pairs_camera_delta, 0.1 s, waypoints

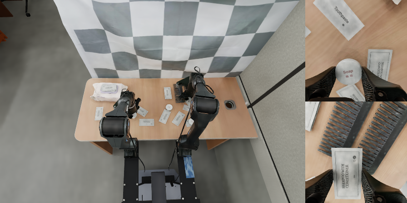R 229 -21 1006, 0 47 88, 87 -43 23, 45. L -124 79 972, 1 47 88, 54 -75 39, 42. Camera 940, 0 -46 -89

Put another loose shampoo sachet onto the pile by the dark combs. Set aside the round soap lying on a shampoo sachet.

R: position x=-72 y=-29 z=+14 rotation rx=-0.1 ry=+7.2 rz=+15.8 grip=-11 | L: position x=-8 y=+8 z=-2 rotation rx=+0.2 ry=+0.3 rz=+0.8 grip=-6
